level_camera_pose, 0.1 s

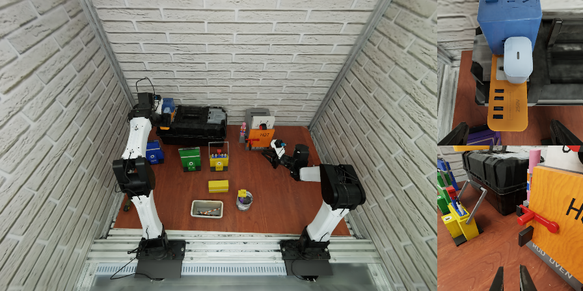R 250 757 550, -77 24 60, 61 1 79, 15. L -289 636 666, 3 73 68, 100 1 -6, 79. Camera 885, 1 78 62, 100 -1 0
R563689388423524560561501579015 L428659417503573568600501494079

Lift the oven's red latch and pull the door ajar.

R561686390439515577578498562020 L428659417503573568600501494080
